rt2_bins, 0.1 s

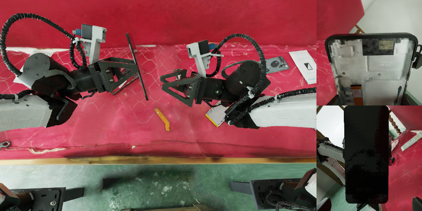R 283 -24 206, 11 99 11, 71 0 -71, 94. L 309 53 242, 16 -97 17, -72 0 69, 69. Camera 63 6 554, 41 -2 -91, -3 -100 1

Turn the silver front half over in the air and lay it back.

0 128 128 128 128 128 128 0 127 128 127 129 130 127 96
